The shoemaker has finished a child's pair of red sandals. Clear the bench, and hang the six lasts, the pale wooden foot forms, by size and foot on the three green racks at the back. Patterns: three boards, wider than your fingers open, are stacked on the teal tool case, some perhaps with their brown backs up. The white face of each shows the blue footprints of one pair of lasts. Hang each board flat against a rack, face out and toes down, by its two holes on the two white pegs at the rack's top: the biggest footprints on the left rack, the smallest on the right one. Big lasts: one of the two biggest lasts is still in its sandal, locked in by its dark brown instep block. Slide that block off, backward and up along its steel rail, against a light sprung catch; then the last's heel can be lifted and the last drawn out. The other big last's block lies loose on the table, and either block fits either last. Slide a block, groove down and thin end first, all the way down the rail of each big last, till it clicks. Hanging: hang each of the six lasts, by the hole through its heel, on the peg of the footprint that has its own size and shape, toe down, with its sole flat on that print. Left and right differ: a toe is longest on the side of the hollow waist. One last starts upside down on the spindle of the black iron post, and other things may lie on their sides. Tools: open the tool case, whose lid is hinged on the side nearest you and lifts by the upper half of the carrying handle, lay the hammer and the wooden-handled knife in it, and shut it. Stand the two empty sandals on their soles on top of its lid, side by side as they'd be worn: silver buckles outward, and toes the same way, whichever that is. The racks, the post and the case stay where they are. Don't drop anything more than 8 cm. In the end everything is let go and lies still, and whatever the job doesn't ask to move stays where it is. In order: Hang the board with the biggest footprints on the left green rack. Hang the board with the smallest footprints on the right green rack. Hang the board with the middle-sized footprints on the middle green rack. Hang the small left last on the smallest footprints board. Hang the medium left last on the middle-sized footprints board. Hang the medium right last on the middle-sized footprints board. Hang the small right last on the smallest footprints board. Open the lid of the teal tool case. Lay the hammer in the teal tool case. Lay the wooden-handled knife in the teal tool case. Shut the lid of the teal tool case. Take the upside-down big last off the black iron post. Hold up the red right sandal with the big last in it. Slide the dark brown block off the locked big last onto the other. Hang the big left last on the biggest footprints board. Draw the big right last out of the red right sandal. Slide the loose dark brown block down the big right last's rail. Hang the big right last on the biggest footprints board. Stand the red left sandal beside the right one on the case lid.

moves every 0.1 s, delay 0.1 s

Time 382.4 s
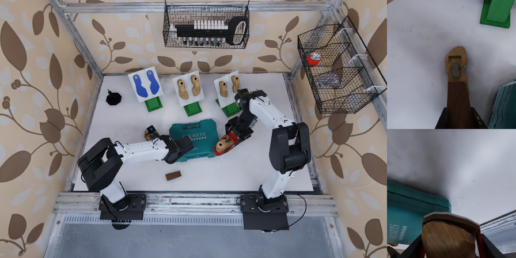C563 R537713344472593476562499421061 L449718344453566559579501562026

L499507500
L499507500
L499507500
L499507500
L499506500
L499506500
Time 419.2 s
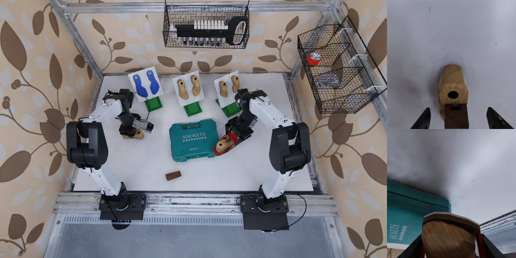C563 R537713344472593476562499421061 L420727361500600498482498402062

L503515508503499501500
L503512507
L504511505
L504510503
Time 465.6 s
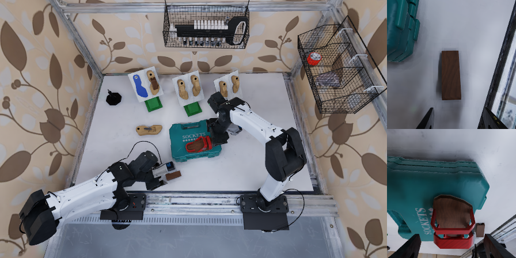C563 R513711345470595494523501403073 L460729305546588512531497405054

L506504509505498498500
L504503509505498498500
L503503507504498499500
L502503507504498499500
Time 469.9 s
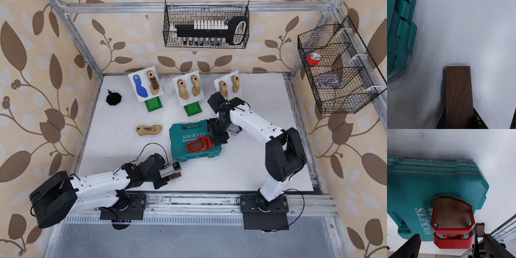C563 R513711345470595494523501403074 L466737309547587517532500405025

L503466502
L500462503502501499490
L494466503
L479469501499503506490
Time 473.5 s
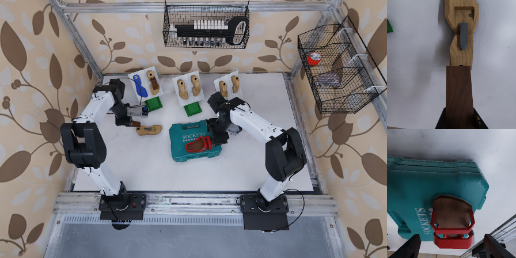C563 R513711345470595494523501403074 L416714367504600503518503402025

L503512494496502500490
L503513493496502500490
L503511493496502499490
L504508493496501499490
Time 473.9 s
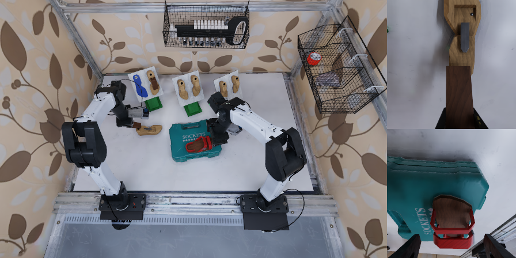C563 R513711345470595494523501403074 L416717367503600503518502402025

L504505494496501499490
L504504493496501499490
L504504492496501499490
L504504492496501499490
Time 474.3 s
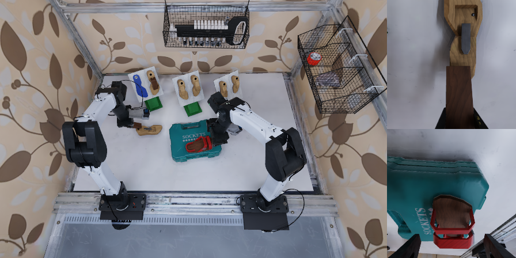C563 R513711345470595494523501403074 L416717368503600504517503402025

L503504492495501499490
L503503492496501499490
L503502492496501499490
L503501493496501499490
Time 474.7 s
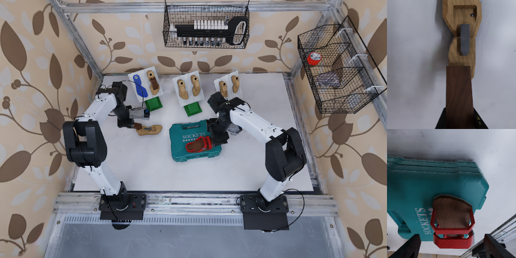C563 R513711345470595494523501403074 L417718367503600502517502401025

L502501494497500500490
L501500496
hold
hold
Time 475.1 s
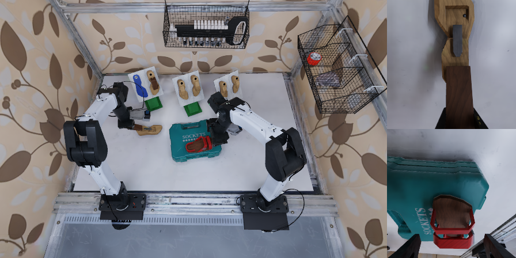C563 R513711345470595494523501403074 L417719365503600499516499401025

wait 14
L501500502501500499490
L501501502502500498490
L500503501
L499505501501500499490
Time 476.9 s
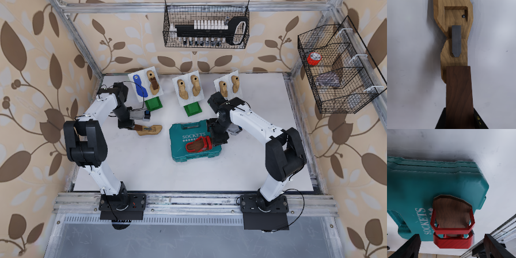C563 R513711345470595494523501403074 L418719366504600500517499401025

L499506499
L499506498
L499506497
L499505497
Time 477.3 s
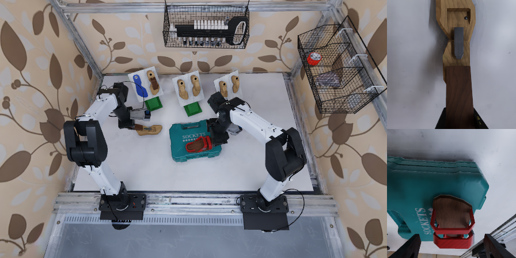C563 R513711345470595494523501403074 L418719366504600500517500401025

L499504498
L499504498
L499504498
L499503499
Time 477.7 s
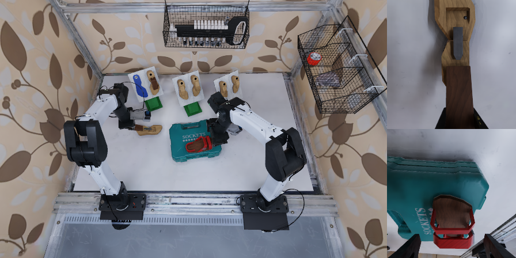C563 R513711345470595494523501403074 L418720365505600500517499401025

hold
hold
L498500499
hold
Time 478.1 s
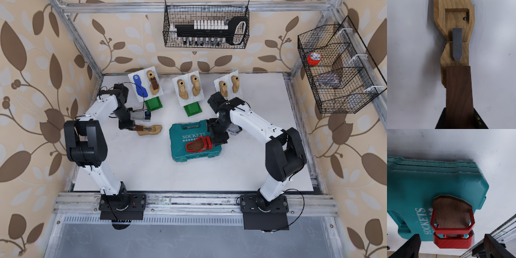C563 R513711345470595494523501403074 L418720366505600500517499401025

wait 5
L502501500
L506503501499499500490
L509504501499499499490
L511506501499499497490
L512507502499499496490
L514508502500500495490
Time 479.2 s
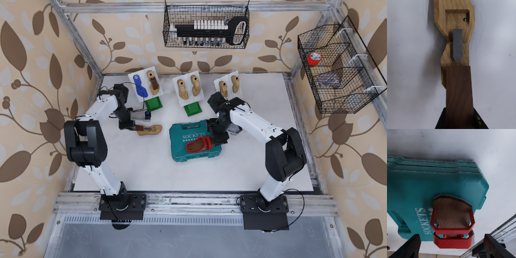C563 R513711345470595494523501403074 L418721366506600501517500401026

L516509502500500494490
L518509503500500494490
L515507502499500495490
L515506503499499496490
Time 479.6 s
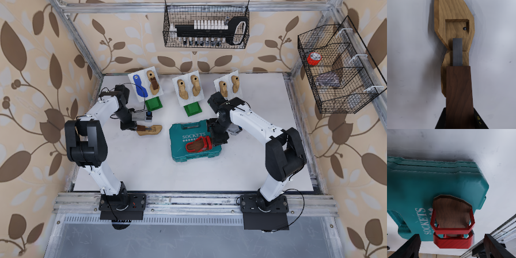C563 R513711345470595494523501403074 L421722366509600502516500401026

L516506503499499496490
L516506503499499496490
L517507504499500496490
L517507504499500496490
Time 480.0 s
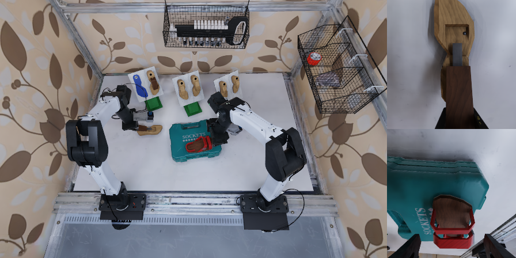C563 R513711345470595494523501403074 L422723366509600502517500401026

L516507504499499496490
L514506503499499497490
L512505502499499497490
L511505502499499497490
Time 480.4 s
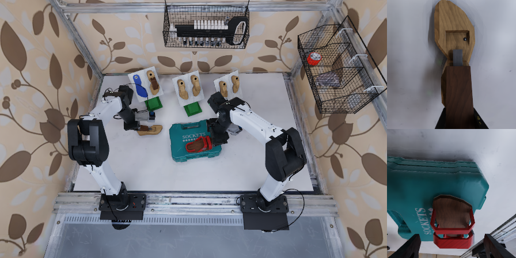C563 R513711345470595494523501403074 L424723367510600502517501401026

L510504502499500497490
L510504502499500497490
L508503502499500497490
L506502502
